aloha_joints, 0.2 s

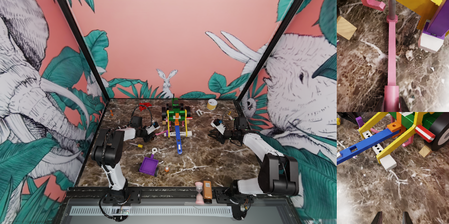R joints -6 82 48 -27 -48 -50, 323 -210 129, 40 71 -58, 85 -52 -6, 22. L joints -8 105 52 -8 35 48, 370 155 26, 31 -62 -72, -90 -43 -2, 16. Camera -118 71 880, 63 -2 -77, 0 -100 2
[-0.137, 1.828, 0.908, -0.136, 0.604, 0.830, 0.17, -0.099, 1.427, 0.840, -0.473, -0.842, -0.871, 0.24]

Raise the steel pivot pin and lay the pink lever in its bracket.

[-0.160, 1.862, 0.919, -0.108, 0.619, 0.812, 0.00, -0.125, 1.448, 0.827, -0.440, -0.878, -0.948, 0.25]
